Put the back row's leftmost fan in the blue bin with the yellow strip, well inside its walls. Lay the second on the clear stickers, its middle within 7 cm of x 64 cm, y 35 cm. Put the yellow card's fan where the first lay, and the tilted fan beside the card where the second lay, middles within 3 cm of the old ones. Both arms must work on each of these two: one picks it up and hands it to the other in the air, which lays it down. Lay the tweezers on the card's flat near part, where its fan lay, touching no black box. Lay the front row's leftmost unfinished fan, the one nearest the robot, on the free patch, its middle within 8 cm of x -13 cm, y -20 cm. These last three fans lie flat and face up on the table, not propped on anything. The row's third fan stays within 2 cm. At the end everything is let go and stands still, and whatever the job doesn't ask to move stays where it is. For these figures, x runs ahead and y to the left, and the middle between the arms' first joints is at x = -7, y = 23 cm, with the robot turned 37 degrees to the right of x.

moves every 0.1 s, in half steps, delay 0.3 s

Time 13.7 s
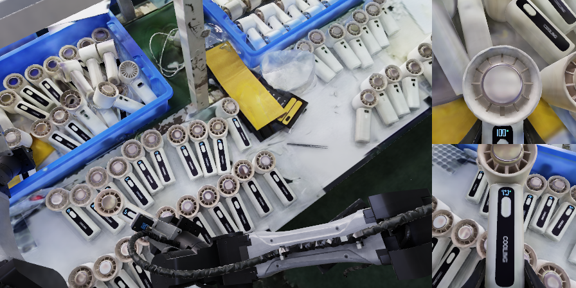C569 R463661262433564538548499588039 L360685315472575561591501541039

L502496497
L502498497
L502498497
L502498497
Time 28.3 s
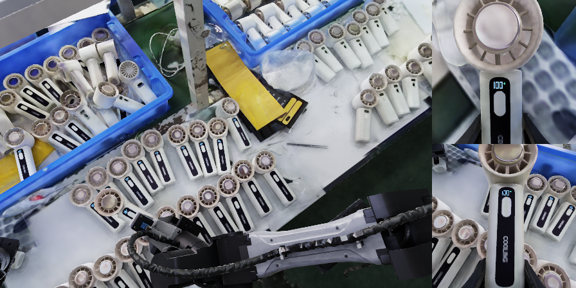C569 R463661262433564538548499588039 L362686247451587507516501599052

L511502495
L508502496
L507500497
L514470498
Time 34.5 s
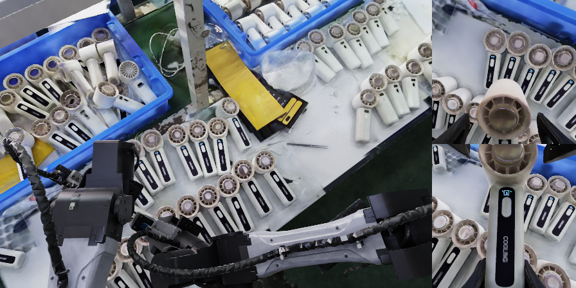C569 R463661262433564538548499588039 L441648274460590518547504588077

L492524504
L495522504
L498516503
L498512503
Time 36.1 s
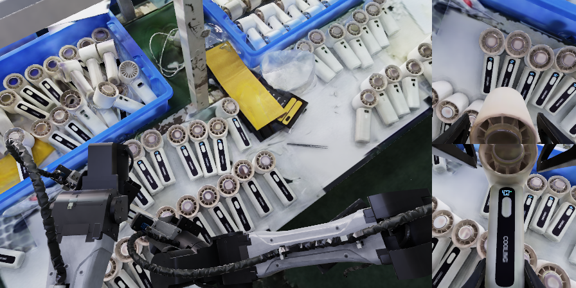C569 R463661262433564538548499588039 L439652275462591519549503587077

L500498500502500501483
L498498499502500501488
L498496499502500501488
L498496499502500501488
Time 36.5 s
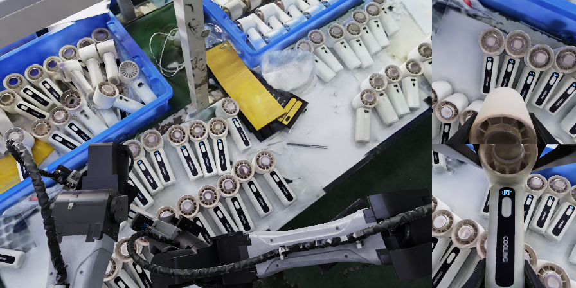C569 R463661262433564538548499588039 L439652275462591519549503587058

L498494499
L498496499
L498494499
L498494499
L498494499
L498494499
L497494498
L498494499
L498496499
L498496499
hold
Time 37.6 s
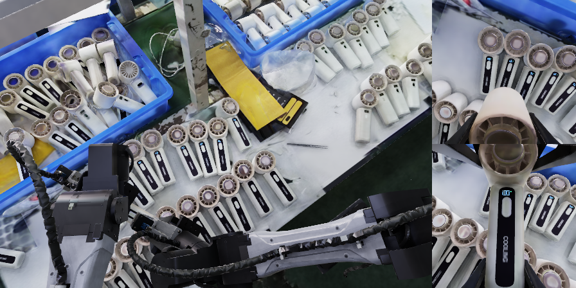C569 R463661262433564538548498588039 L440652275463591519549502587058

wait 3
R500500500499500502536
R500500500499500502536
R503504500500500500524
R512514501500498493500 L502498504
R516516502501498491500 L502498504
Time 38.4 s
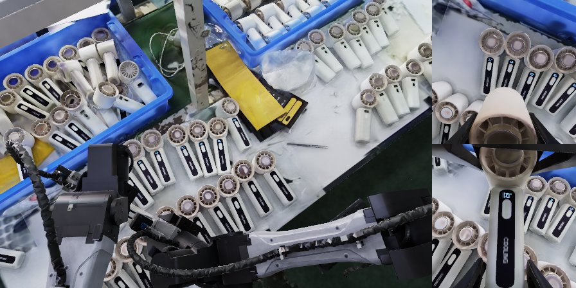C569 R461659262430561537548501588073 L439652275462590519549503587058

R516516502503498490500 L502498504
R516516502503498490500 L500498503
R513518502501498491500 L503498502
R531498491500498493500 L503498502
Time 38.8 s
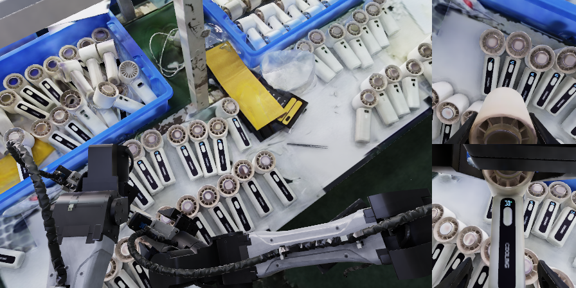C569 R461659262430561537548502588073 L439652275461590519549503587058

R548476481
R563462498498506496500 L491498506
R566460518496512495500 L480498510
R560480533496516492500 L478498514
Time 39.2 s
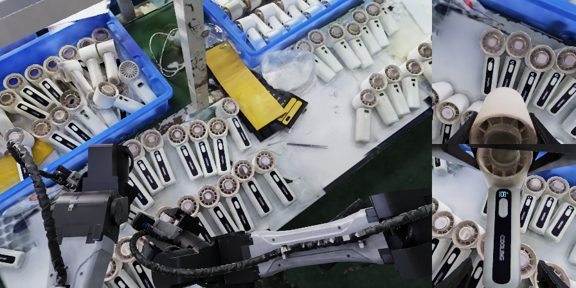C569 R465659262433564538548499588073 L439652275461590519549503587058

R560498550497518488500 L459500510
R561508566496522485500 L445506508500506497490
R557508568493522485500 L439512503498508496490
R553506567489520487500 L431514500498512496490
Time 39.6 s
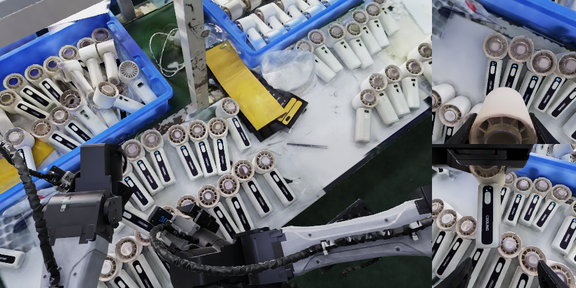C569 R473651264433564538551502586073 L436651275461590519548503588058

R551508566484518488500 L432516498498516496490
R547510561482516487500 L435518498498516496490
R543514560477516488500 L432518495498516496490
R537516558471514489500 L430516499499518494490
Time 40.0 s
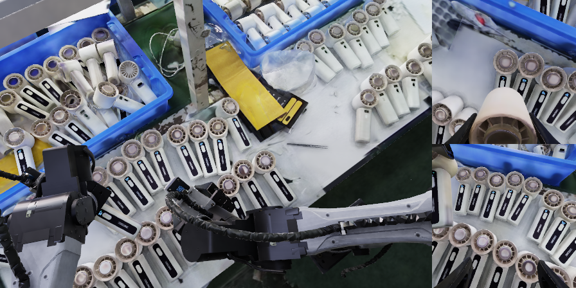C569 R482650276442568545562502578073 L425651274461590519548503588058

R529514553470512493500 L436518501499518494490
R521506552468512497500 L433520501499518494490
R514498552466510500500 L430522504501518496490
R508494547467508501500 L434524509501518496490
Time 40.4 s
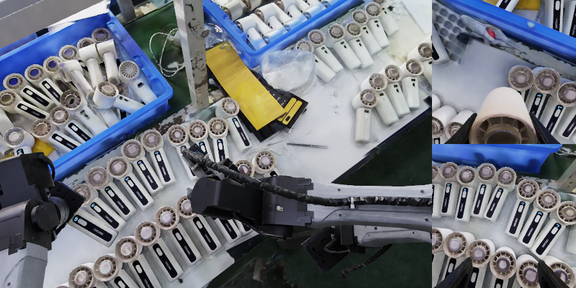C569 R490653290452576544571505570073 L412652271463591519551503586058

R508502550466508500500 L426524511501518496490
R509514549464506496500 L423524514502518497490
R508518543465504494500 L430522516502518497490
R511518550465506494500 L440542516502516497490
